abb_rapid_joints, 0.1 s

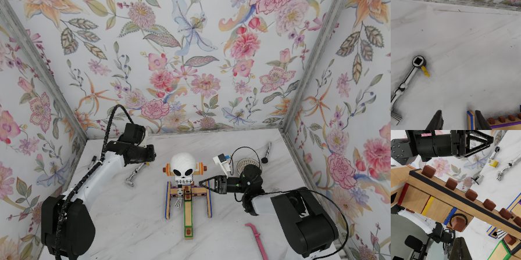R joints 14 103 39 65 -69 61, 326 -60 176, 12 99 0, 50 -6 -87, 0. L joints -17 113 100 -43 3 -18, 483 150 163, 53 -21 -82, -6 -97 22, 35. Camera -60 -28 866, 70 -3 -72, -6 -100 -2
T_ROB_R: MoveAbsJ [14.2,103.3,39.1,65.3,-68.8,60.9], vmax, fine, tool0;
T_ROB_R: g_MoveTo 0.0;
T_ROB_L: MoveAbsJ [-16.7,112.5,99.6,-43.0,3.3,-17.8], vmax, fine, tool0;
T_ROB_L: g_MoveTo 35.5;

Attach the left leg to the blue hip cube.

T_ROB_L: MoveAbsJ [-19.0,116.8,102.7,-39.6,-11.9,-31.8], vmax, fine, tool0;
T_ROB_L: g_MoveTo 34.7;
